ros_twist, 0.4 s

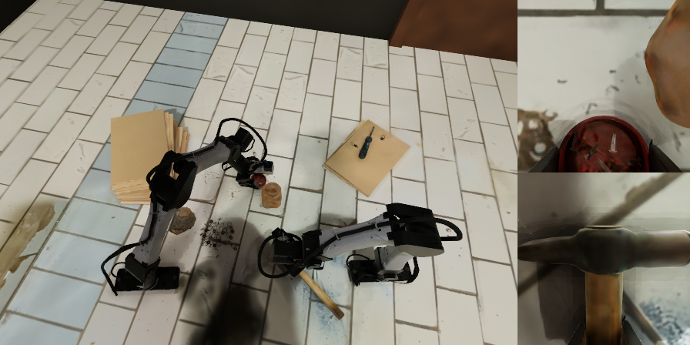R 38 -94 17, 13 10 -99, 62 -78 0, 23. L 357 11 18, -13 -56 -82, -97 24 0, 63. Camera -185 41 991, 51 -3 -86, -4 -100 1

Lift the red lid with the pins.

right_twist: {linear: {x: 0.172, y: -0.132, z: 0.113}, angular: {x: -0.03, y: 0.00, z: -0.54}}
right_gripper: {position: 0.000}
left_twist: {linear: {x: -0.002, y: 0.004, z: 0.011}, angular: {x: 0.02, y: 0.00, z: 0.00}}
left_gripper: {position: 0.022}
